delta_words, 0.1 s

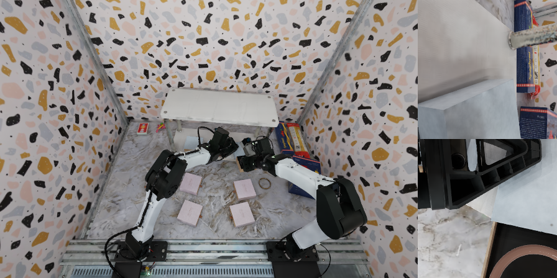R 180 755 483, -37 79 49, 90 17 40, 7. L 160 757 585, 69 50 52, 59 -81 0, 4. Camera 870, 1 77 64, 100 -2 0

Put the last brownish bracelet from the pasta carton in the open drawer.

R left 2 up 7 away 6 tipaway 3 tipright 1 close 7 L left 7 down 28 near 7 tipnear 3 tipleft 3 open 1
